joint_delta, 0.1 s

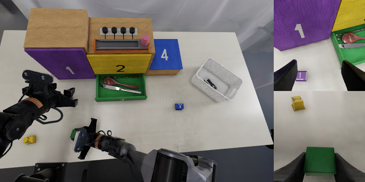R joints 73 127 -59 -4 -34 3, 162 203 34, 24 83 -50, 96 -28 0, 36. L joints -15 69 -47 -4 32 4, 319 205 209, 62 -18 -76, -28 -96 0, 61. Camera 150 -6 707, 29 -10 -95, -5 -99 9

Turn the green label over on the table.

R498483505492509503464 L500500500500500500501
